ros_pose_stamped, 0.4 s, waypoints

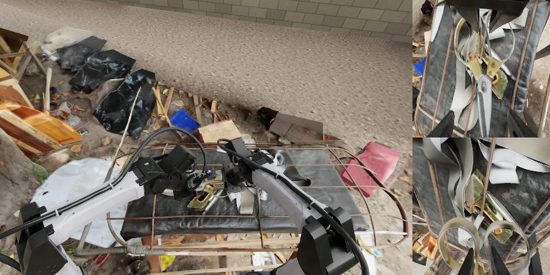R 324 -153 137, 30 24 -92, -93 -14 -34, 16. L 289 -31 187, 35 -40 -85, -93 -19 -30, 58. Camera -70 -59 830, 67 -3 -74, -2 -100 2
right_pose: {position: {x: 0.3243, y: -0.1535, z: 0.1371}, orientation: {x: -0.754, y: 0.627, z: -0.037, w: 0.193}}
right_gripper: {position: 0.0162}
left_pose: {position: {x: 0.2888, y: -0.0311, z: 0.1867}, orientation: {x: 0.723, y: -0.634, z: 0.274, w: 0.033}}
left_gripper: {position: 0.0582}

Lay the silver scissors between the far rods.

right_pose: {position: {x: 0.3238, y: -0.1527, z: 0.1391}, orientation: {x: -0.754, y: 0.626, z: -0.035, w: 0.196}}
right_gripper: {position: 0.0000}
left_pose: {position: {x: 0.2913, y: -0.0330, z: 0.1770}, orientation: {x: 0.725, y: -0.631, z: 0.275, w: 0.043}}
left_gripper: {position: 0.0570}
